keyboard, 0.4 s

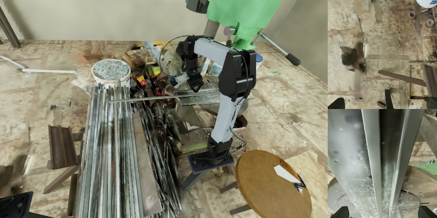R 227 495 614, 35 93 10, -24 -2 97, 74. L -586 336 310, -12 89 43, 96 -1 28, 92. Camera 569, 10 75 65, 99 -14 0

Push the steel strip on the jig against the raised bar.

R> d1 f20 s2
